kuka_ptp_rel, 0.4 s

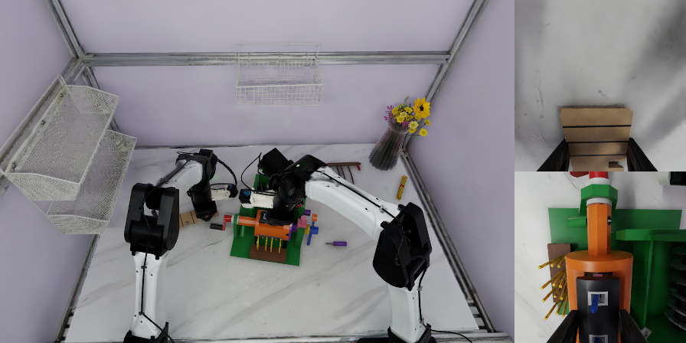R joints 41 115 106 -66 -5 -40, 329 -1 139, 12 22 -97, 98 -17 8, 35. L joints -11 130 101 -61 -2 58, 428 220 14, 1 3 -100, -94 -34 -2, 51. Camera -116 60 878, 64 -2 -77, -2 -100 0

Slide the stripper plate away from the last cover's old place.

R: GRIP(0.0)
L: PTP_REL {A1 0.02, A2 -0.05, A3 0.03, A4 -0.08, A5 0.00, A6 0.02}
L: GRIP(11.0)
